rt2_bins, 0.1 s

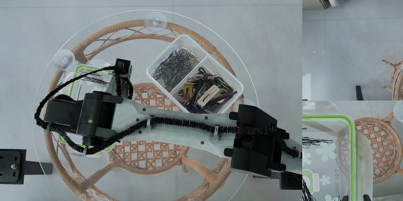R 134 75 56, 33 -6 -94, -18 -98 -1, 15. L 274 444 314, 46 -1 -89, 0 -100 1, 94. Camera -8 -6 854, 20 1 -98, 2 -100 -1

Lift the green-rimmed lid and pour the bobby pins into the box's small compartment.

0 128 128 128 128 128 128 217 128 128 128 128 128 128 0
